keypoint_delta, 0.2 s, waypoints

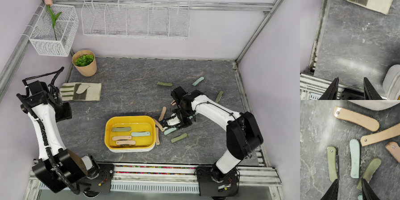R 158 858 319, -17 97 -15, -38 7 92, 37. L -377 744 319, -7 97 23, 96 0 29, 40. Camera 936, 2 88 48, 100 -2 0

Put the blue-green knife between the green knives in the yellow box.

R502524502501504513497497512 L500500500496500499505500501
